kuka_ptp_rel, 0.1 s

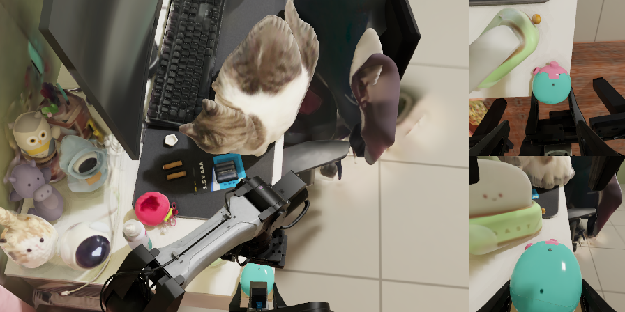R joints 91 115 33 -30 71 113, 158 -51 13, 95 -11 -30, -12 -99 0, 68. L joints -52 109 89 -75 4 -37, 195 -45 109, -11 3 -99, -27 -96 0, 72. Camera -115 27 1219, 43 -5 -90, -11 -99 0

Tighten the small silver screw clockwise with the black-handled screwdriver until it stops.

R: GRIP(62.9)
L: PTP_REL {A1 0.17, A2 -3.59, A3 -3.67, A4 1.23, A5 -1.11, A6 -0.05}
L: GRIP(71.6)
